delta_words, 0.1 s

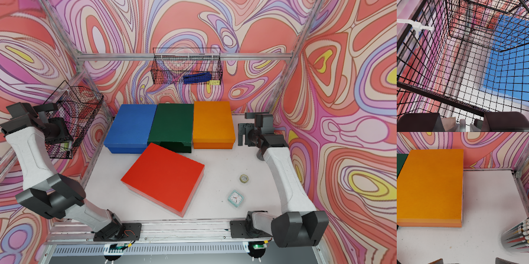R 240 627 463, -2 67 74, 100 -1 3, 74. L -574 583 431, -17 76 63, 95 -4 30, 15. Camera 866, 0 77 64, 100 0 0

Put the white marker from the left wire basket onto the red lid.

R right 0 L left 2 down 13 near 2 tipnear 2 tipright 2 open 2
